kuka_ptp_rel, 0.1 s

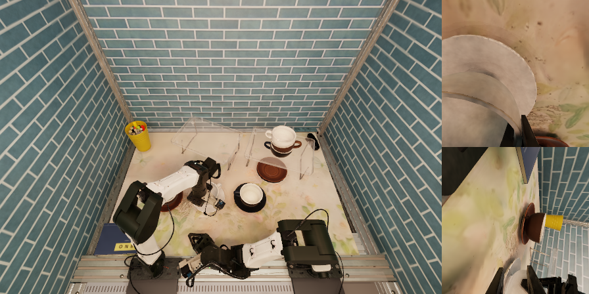R joints 90 112 49 34 35 -73, 95 165 74, 57 72 -40, 25 32 91, 27. L joints -34 98 67 -58 0 87, 249 138 67, 1 -1 -100, -86 51 -1, 7. Camera -132 57 892, 65 -1 -76, -1 -100 0

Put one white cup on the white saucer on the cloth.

R: GRIP(27.8)
L: PTP_REL {A1 -0.21, A2 0.22, A3 -0.02, A4 -0.05, A5 -0.34, A6 -0.18}
L: GRIP(25.7)
